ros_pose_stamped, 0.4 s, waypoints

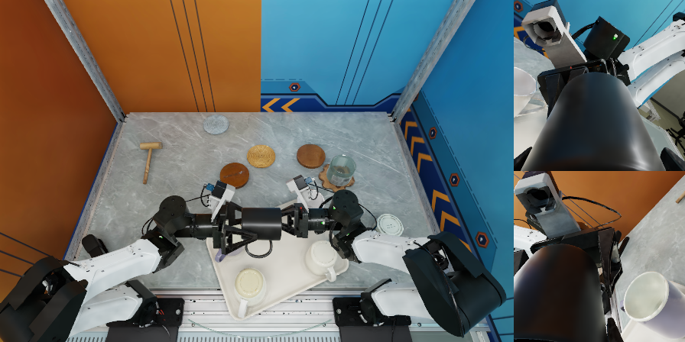R 194 -33 186, 1 100 -3, 65 -3 -76, 8. L 167 16 214, 1 -100 -2, -81 -2 59, 92. Camera -90 1 847, 55 0 -84, 0 -100 0
right_pose: {position: {x: 0.1941, y: -0.0329, z: 0.1856}, orientation: {x: -0.676, y: -0.243, z: -0.244, w: 0.651}}
right_gripper: {position: 0.0084}
left_pose: {position: {x: 0.1668, y: 0.0161, z: 0.2139}, orientation: {x: 0.638, y: -0.321, z: 0.318, w: 0.623}}
left_gripper: {position: 0.0918}

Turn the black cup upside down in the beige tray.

right_pose: {position: {x: 0.1939, y: -0.0330, z: 0.1857}, orientation: {x: -0.676, y: -0.243, z: -0.244, w: 0.651}}
right_gripper: {position: 0.0000}
left_pose: {position: {x: 0.1678, y: 0.0148, z: 0.2159}, orientation: {x: 0.635, y: -0.322, z: 0.324, w: 0.623}}
left_gripper: {position: 0.0889}
